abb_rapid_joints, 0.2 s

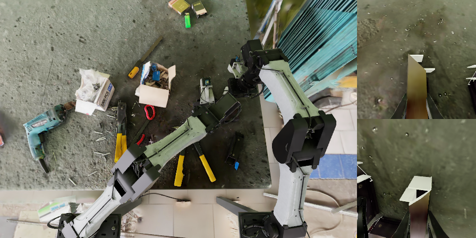R joints 8 141 125 -73 -11 -1, 472 -214 40, -2 20 -98, 14 -97 -20, 24. L joints -51 150 127 -37 -33 -47, 456 -102 29, 69 2 -73, 6 -100 4, 23. Camera 157 3 751, 29 0 -96, -1 -100 0
T_ROB_R: MoveAbsJ [7.6,141.2,125.2,-73.5,-11.3,-0.7], vmax, fine, tool0;
T_ROB_R: g_MoveTo 24.4;
T_ROB_L: MoveAbsJ [-50.6,150.2,127.5,-37.1,-32.7,-46.5], vmax, fine, tool0;
T_ROB_L: g_MoveTo 23.4;

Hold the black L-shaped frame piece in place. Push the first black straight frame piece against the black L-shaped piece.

T_ROB_R: g_MoveTo 0.0;
T_ROB_L: MoveAbsJ [-51.3,153.6,134.8,-46.2,-36.1,-52.3], vmax, fine, tool0;
T_ROB_L: g_MoveTo 0.0;
